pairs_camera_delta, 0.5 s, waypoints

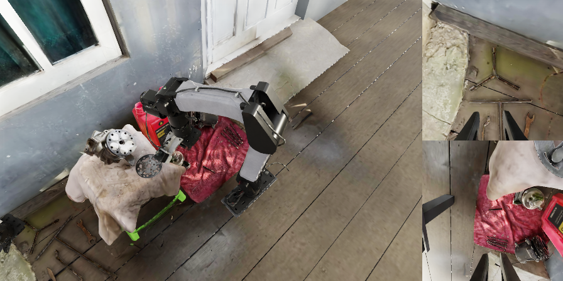R -82 20 773, 7 55 83, -81 -46 37, 15. L -688 313 791, -42 27 87, 47 -75 46, 29. Camera 1014, -1 -52 -85

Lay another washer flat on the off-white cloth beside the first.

R: position x=+94 y=-28 z=+169 rotation rx=+4.2 ry=+10.0 rz=+19.9 | L: position x=+0 y=+0 z=+0 grip=+1
